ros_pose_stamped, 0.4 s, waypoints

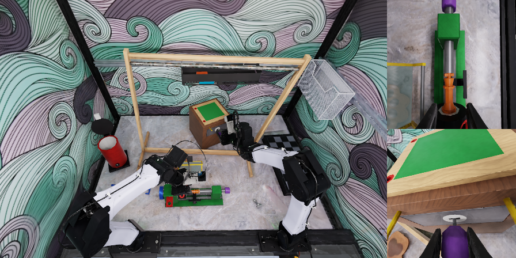R 478 -77 153, 77 48 -41, 41 -88 -25, 29. L 183 84 126, 1 -48 -88, -100 -3 0, 35. Camera -128 68 888, 65 0 -76, -1 -100 0
right_pose: {position: {x: 0.4780, y: -0.0767, z: 0.1529}, orientation: {x: -0.831, y: -0.116, z: -0.497, w: 0.221}}
right_gripper: {position: 0.0290}
left_pose: {position: {x: 0.1830, y: 0.0838, z: 0.1256}, orientation: {x: 0.694, y: -0.676, z: 0.176, w: 0.174}}
left_gripper: {position: 0.0351}

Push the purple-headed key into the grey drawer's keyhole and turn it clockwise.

right_pose: {position: {x: 0.4796, y: -0.0756, z: 0.1525}, orientation: {x: -0.822, y: -0.036, z: -0.458, w: 0.336}}
right_gripper: {position: 0.0000}
left_pose: {position: {x: 0.1830, y: 0.0836, z: 0.1256}, orientation: {x: 0.694, y: -0.676, z: 0.176, w: 0.175}}
left_gripper: {position: 0.0338}
